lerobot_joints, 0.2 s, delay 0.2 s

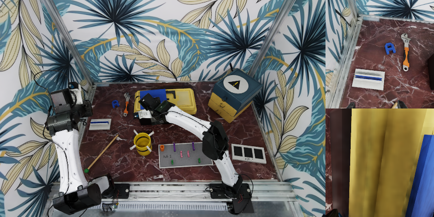R joints 51 123 114 -47 25 -59, 391 76 164, 62 13 -78, 76 18 63, 94. L joints 18 66 85 -59 8 5, 305 379 337, 74 11 -66, 15 -99 0, 39. Camera -146 11 974, 56 2 -83, 0 -100 -2
{"right_j1.pos": 51.2, "right_j2.pos": 123.4, "right_j3.pos": 113.7, "right_j4.pos": -46.9, "right_j5.pos": 24.9, "right_j6.pos": -59.4, "right_grip.pos": 100, "left_j1.pos": 18.3, "left_j2.pos": 66.0, "left_j3.pos": 84.6, "left_j4.pos": -59.4, "left_j5.pos": 7.9, "left_j6.pos": 5.3, "left_grip.pos": 42}

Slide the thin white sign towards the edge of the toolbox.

{"right_j1.pos": 53.1, "right_j2.pos": 119.3, "right_j3.pos": 106.9, "right_j4.pos": -44.6, "right_j5.pos": 26.1, "right_j6.pos": -57.0, "right_grip.pos": 100, "left_j1.pos": 18.3, "left_j2.pos": 66.0, "left_j3.pos": 84.6, "left_j4.pos": -59.4, "left_j5.pos": 7.9, "left_j6.pos": 5.3, "left_grip.pos": 42}
